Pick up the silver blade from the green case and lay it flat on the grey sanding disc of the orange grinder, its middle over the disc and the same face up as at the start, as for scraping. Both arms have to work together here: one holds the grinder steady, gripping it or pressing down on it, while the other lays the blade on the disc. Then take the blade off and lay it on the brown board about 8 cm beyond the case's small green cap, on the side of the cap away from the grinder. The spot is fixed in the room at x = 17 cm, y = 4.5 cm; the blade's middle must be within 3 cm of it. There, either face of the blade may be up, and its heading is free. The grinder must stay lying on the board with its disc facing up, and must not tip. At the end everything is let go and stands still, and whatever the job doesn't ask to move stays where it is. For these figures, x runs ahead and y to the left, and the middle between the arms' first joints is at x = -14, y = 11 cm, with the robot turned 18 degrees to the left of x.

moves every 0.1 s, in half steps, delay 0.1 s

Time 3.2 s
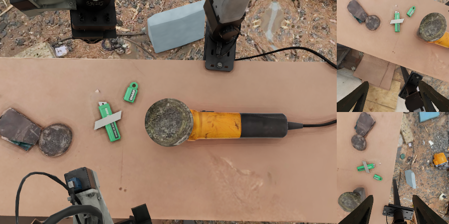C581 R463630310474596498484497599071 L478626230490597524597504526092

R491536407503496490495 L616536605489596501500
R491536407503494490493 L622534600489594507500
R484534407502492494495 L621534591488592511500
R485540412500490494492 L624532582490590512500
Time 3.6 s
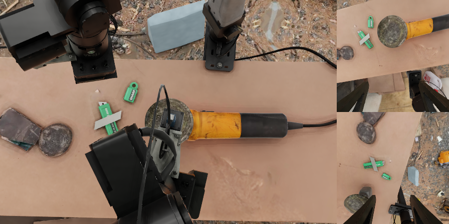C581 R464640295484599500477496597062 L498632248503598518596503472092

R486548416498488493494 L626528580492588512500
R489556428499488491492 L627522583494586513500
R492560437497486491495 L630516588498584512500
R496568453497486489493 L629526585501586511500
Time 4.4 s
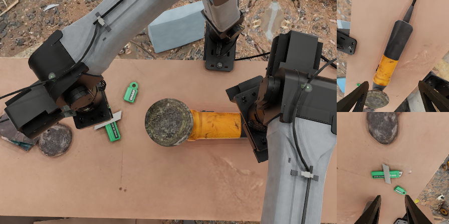C581 R460663279496600501466498594043 L541651271502600500532499405092

R509560492501486490500 L542558507498564506500
R506534494500488494500 L520538496497542503500
R506516495499492496500 L510522495497526503500
R504508495499494498500 L507508498498514501500
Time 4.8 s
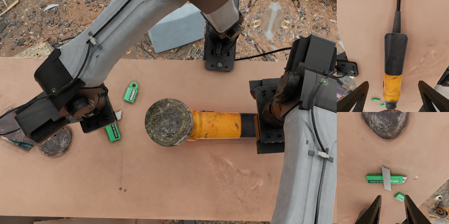C581 R462671279501600502461499592043 L547659272499600499505499400092

R504506495 L508504500500510500500
R504506495 L508504500500508500500
R502508494 L508504500498506499500
R501506496 L508504500498506499500
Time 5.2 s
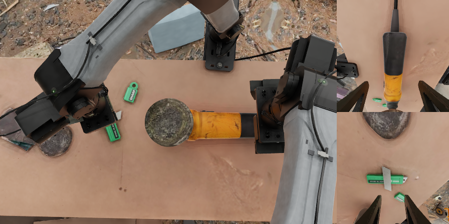C581 R462671279501600501461499592043 L547659272499600499503499400092

R501506496 L508504500498506499500
R501506496 L510504503501506498500
R502506494 L510504503
R501506496 L508504500
R501506496 L509504499
R501506496 L509504499
R505522489 L511516499498506499500
R507536483 L515526498498506499500
R512548481 L518544495498508499500
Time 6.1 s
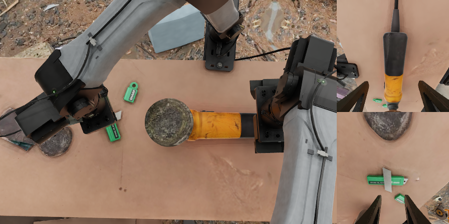C581 R461672278500600501460500592043 L547660273499600500502500400092

R515550479 L521558492498508499500
R513544485 L516564490496506501500
R511538491 L511560491496504501500
R509534497 L508558494
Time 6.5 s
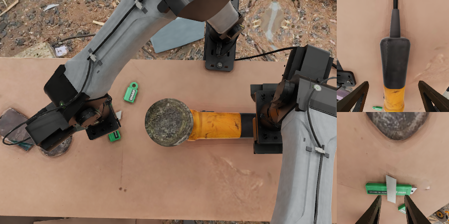C581 R462680276501600501459500591043 L549668272499600500500500400092

R511530497 L508554494
R511522497 L506540494
R513524500 L506534494
R515532500 L507530496
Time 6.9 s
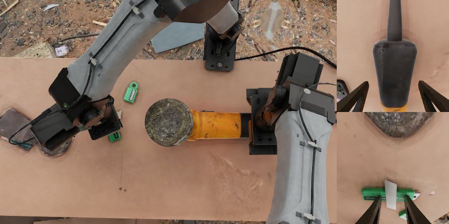C581 R462683276501600501459500591043 L549676272499600500500500400092

R518536503 L507528496
R520542504503500497495 L508526494496504499495
R521546506504500495495 L507522496498504499495
R520540504504498493492 L507516496498504499492
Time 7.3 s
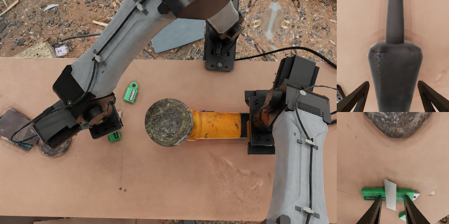C581 R462683276498600499459500591040 L549679272499600500500500400089

R518534501505498491492 L507510496498504499492
R517530499505498489492 L507506496498504499492
R517526499505500489492 L509506497498504499492
R517526499505500489492 L509506497498504499492
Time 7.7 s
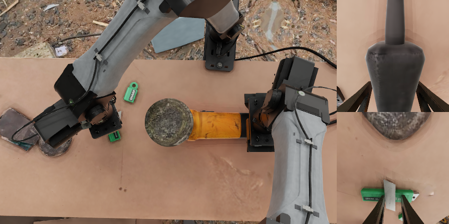C581 R462683276497600499459500591029 L549680272499600500500500400078

R517526499505498491492 L507506496498504499492
R517526499505498491492 L507506496498504499492
R517526499505498491492 L509506497498504499492
R517526499505498491492 L507506498498504499492
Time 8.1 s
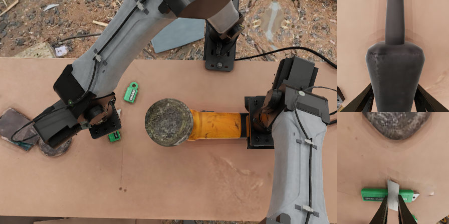C581 R462683276497600499459500591018 L549680272499600500500500400065

R517526499505498491493 L507506498498504499492
R517526499505498491495 L507506496498504499492
R517526499505500491495 L509506497498504499492
R517526499505500491506 L507506496498504499495
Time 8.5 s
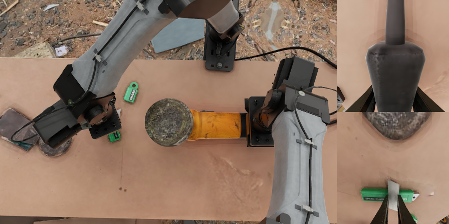C581 R462683276497600499459500591017 L549680272499600500500500400058

R517526499505498491500 L507506496498504499495
R517526499505498491500 L507506496498504499506
R517526499505498491500 L507506496
R517526499505498491500 L507506496
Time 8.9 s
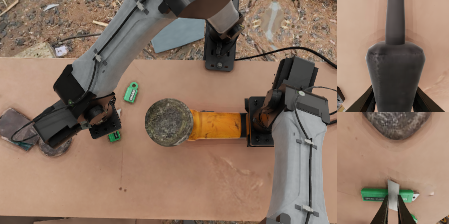C581 R462683276497600499459500591017 L549680272499600500500500400058

R519504500505498491500 L504502499498502499500
R520480498505498491500 L500500500500500500500
R520436496504500493500
R509392486
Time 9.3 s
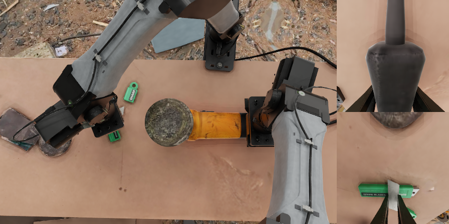C581 R465682278502600503459498591017 L549680272499600500500500400058

R504360474491500510500
R509342469487500515500
R537344469487500517500
R559356470487500517500
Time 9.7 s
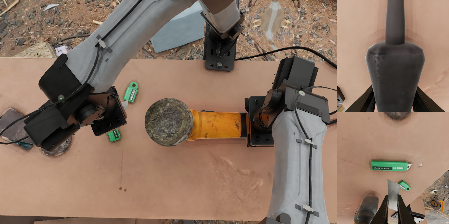C581 R469664278506600506458497591017 L549680272499600500500500400058

R592392474489502515500
R608420475490504514500
R621456481493506510500
R630486494498510506500
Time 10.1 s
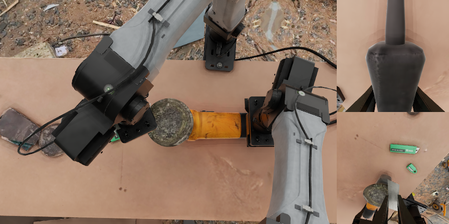C581 R485648272500600501455499589017 L549680272499600500500500400058

R588528500499512504500
R545554503498512506500
R513552506498512506500
R506536508501508504500
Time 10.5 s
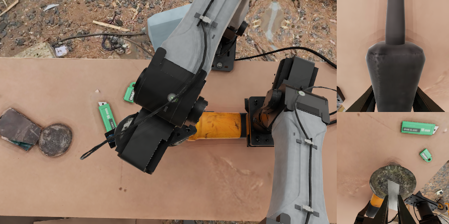C581 R499655272500600501457499590017 L549680272499600500500500400058

R503522505498504506500
R501520504496502505500
R502520507
R503524509
